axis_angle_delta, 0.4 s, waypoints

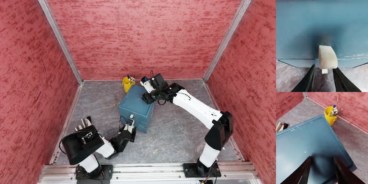R 369 -3 235, 50 40 -77, 64 -77 1, 53. L 251 93 48, 84 -35 -42, -40 -92 -2, 40. Camera -141 57 880, 65 -1 -76, -2 -100 0

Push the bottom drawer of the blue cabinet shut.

right position: -0.8 -0.6 -1.2; rotation: -0.58 0.81 -0.08 5.6; gripper: 5.4
left position: -4.0 1.6 1.5; rotation: -0.92 -0.37 0.11 1.5; gripper: 4.0
